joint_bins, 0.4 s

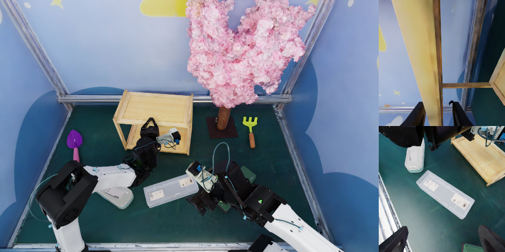R joints 43 51 48 -40 -9 -9, 182 -94 203, 42 62 -67, 83 -56 0, 91. L joints -39 108 55 52 -42 90, 454 82 207, 100 5 0, 0 1 -100, 35. Camera -112 -62 890, 63 -1 -78, -1 -100 1

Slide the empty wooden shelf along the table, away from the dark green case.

128 128 128 128 128 128 255 128 128 128 127 128 129 83
